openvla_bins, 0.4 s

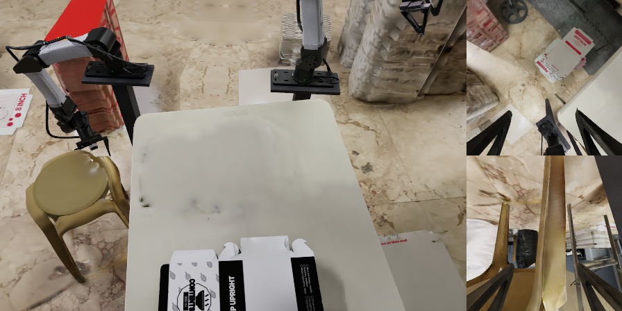R -552 12 1541, 38 91 13, 87 -40 27, 92. L 476 -332 924, 38 77 52, -61 63 -48, 92. Camera 1597, 1 -60 -80

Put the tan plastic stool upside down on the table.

132 135 126 127 129 127 255 128 128 128 128 128 128 255
